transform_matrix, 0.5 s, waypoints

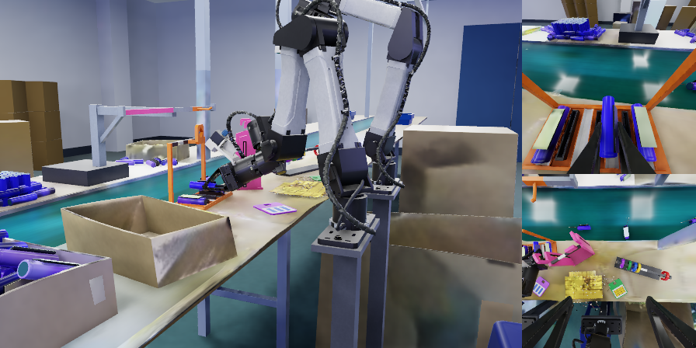R 272 -264 303, 45 1 -89, 1 -100 -1, 93. L 375 92 37, 90 13 -41, 14 -99 0, 21. Camera -165 1025 258, 39 -90 -18, -92 -39 0
right matrix: 0.891 0.005 0.453 0.272 0.000 -1.000 0.012 -0.264 0.453 -0.011 -0.891 0.303; gripper: 0.093
left matrix: 0.408 0.137 0.903 0.375 0.056 -0.991 0.125 0.092 0.911 0.000 -0.412 0.037; gripper: 0.021

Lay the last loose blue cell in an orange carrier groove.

left matrix: 0.426 0.101 0.899 0.370 0.042 -0.995 0.093 0.089 0.904 -0.002 -0.428 0.028; gripper: 0.011
